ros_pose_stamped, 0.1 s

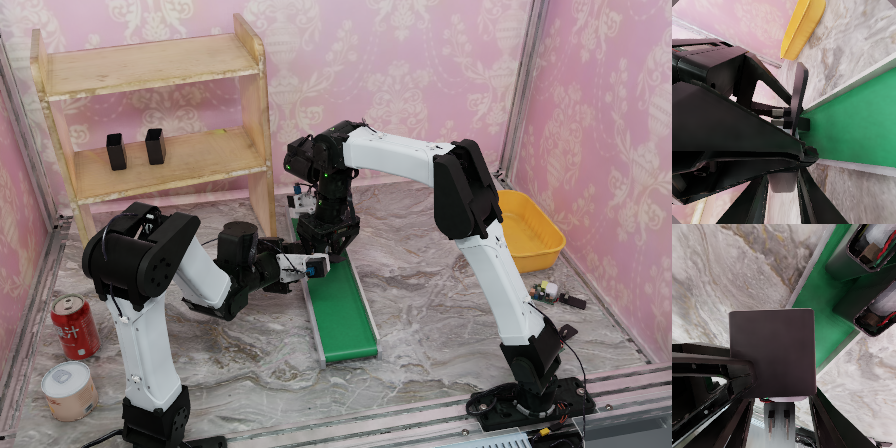R 315 -7 123, -4 14 -99, 47 -87 -14, 55. L 330 34 126, 63 -74 -24, -41 -6 -91, 28. Camera -587 152 852, 80 -16 -58, -20 -98 0
right_pose: {position: {x: 0.3150, y: -0.0071, z: 0.1233}, orientation: {x: -0.968, y: -0.242, z: 0.004, w: 0.072}}
right_gripper: {position: 0.0554}
left_pose: {position: {x: 0.3299, y: 0.0341, z: 0.1255}, orientation: {x: -0.399, y: 0.679, z: -0.607, w: 0.105}}
left_gripper: {position: 0.0280}

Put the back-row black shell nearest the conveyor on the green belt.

right_pose: {position: {x: 0.3119, y: -0.0110, z: 0.1440}, orientation: {x: -0.966, y: -0.240, z: -0.034, w: 0.091}}
right_gripper: {position: 0.0553}
left_pose: {position: {x: 0.3299, y: 0.0339, z: 0.1268}, orientation: {x: -0.397, y: 0.679, z: -0.609, w: 0.105}}
left_gripper: {position: 0.0215}
